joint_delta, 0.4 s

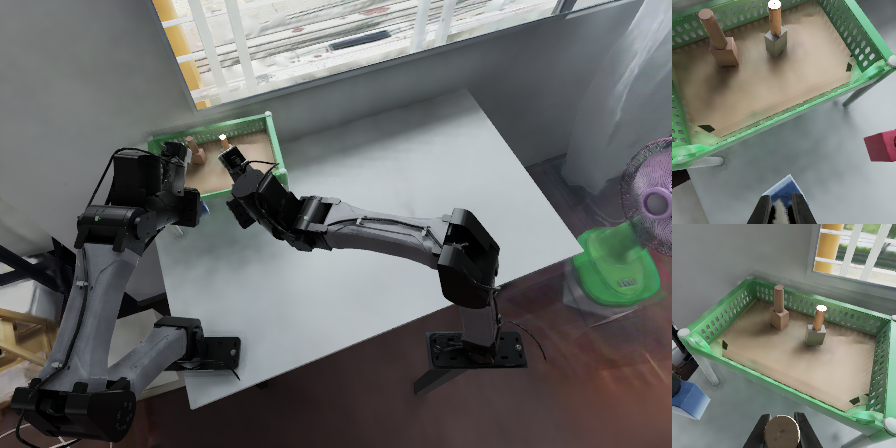R joints 68 110 93 -10 26 10, 283 186 253, 71 57 -42, 64 -77 3, 15. L joints -6 53 62 -57 4 3, 255 279 250, 65 -12 -75, -17 -99 1, 14. Camera -175 -8 937, 47 0 -88, -2 -100 -1

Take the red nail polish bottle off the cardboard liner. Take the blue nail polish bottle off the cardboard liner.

R497466346635516508485 L561451376556558575486
